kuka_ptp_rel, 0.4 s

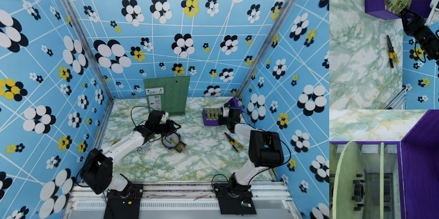R joints -6 98 52 6 -4 -3, 456 -342 89, 77 -2 -64, -3 -100 0, 19. L joints -34 81 56 -9 30 -61, 291 3 207, 31 -82 -48, 0 -51 86, 44. Camera -129 66 893, 64 1 -77, 0 -100 -2

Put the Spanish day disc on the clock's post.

R: PTP_REL {A1 0.05, A2 0.04, A3 -0.05, A4 0.17, A5 -0.07, A6 0.27}
R: GRIP(0.0)
L: GRIP(44.2)
